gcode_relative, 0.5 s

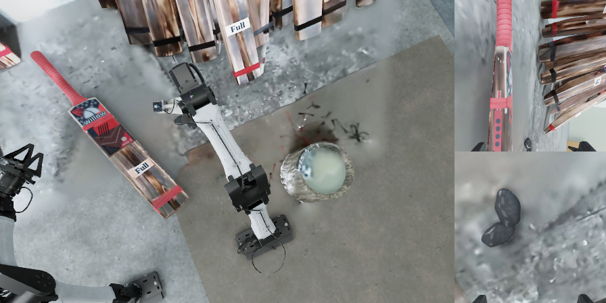R 493 -182 155, 33 12 -94, 91 -32 27, 63. L 544 330 166, 72 -61 -32, 15 -31 94, 65. Camera 176 -181 947, 16 -7 -98, -39 -92 0

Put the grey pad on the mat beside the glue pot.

T1 G91 G1 X13.1 Y-10.9 Z-32.8 A2.3 B3.9 C3.6 S62.6
T2 G91 G1 X0.0 Y0.0 Z0.0 A0.0 B0.0 C0.0 S65.4
